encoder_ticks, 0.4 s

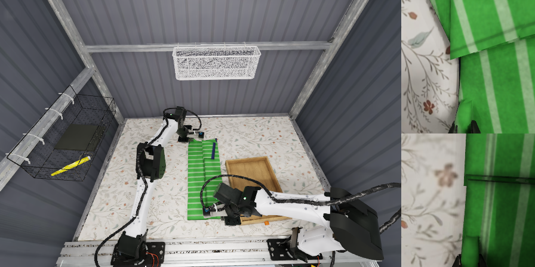R joints 62 89 46 -33 -8 -31, 120 -34 21, -1 29 -96, 100 6 1, 13. L joints -15 151 138 -59 19 89, 542 105 24, 20 -40 -90, -93 22 -30, 12. Camera -54 60 794, 64 -1 -77, -2 -100 -1
2750,3062,2577,1668,1952,1692,13,1878,3767,3620,1373,2268,3056,12

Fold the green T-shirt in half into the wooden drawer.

2748,3062,2573,1657,1960,1694,0,1879,3769,3625,1377,2270,3057,0
